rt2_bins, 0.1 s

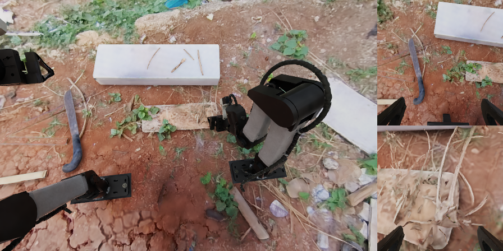R 254 -198 61, 62 22 -75, 13 -97 -18, 93. L 281 340 438, 48 -1 -88, 1 -100 1, 93. Camera -6 -6 796, 30 -6 -95, -12 -99 3

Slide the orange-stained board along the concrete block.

0 128 128 126 129 128 128 0 128 128 128 128 128 128 0
